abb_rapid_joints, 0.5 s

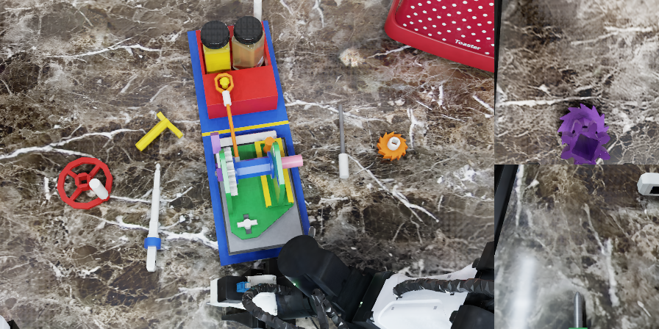R joints 61 95 20 37 -24 -19, 106 26 13, -1 82 -57, 100 1 -1, 36. L joints 20 125 104 -39 8 16, 516 462 91, 50 1 -86, 3 -100 0, 45. Camera 1 -2 853, 36 1 -93, 0 -100 -1
T_ROB_R: MoveAbsJ [60.6,95.3,19.6,36.8,-24.4,-18.6], vmax, fine, tool0;
T_ROB_R: g_MoveTo 35.8;
T_ROB_L: MoveAbsJ [20.1,125.2,104.1,-39.5,8.4,16.1], vmax, fine, tool0;
T_ROB_L: g_MoveTo 45.3;

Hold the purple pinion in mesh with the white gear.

T_ROB_R: g_MoveTo 36.7;
T_ROB_L: MoveAbsJ [19.5,129.4,105.2,-36.7,8.9,16.1], vmax, fine, tool0;
T_ROB_L: g_MoveTo 46.6;
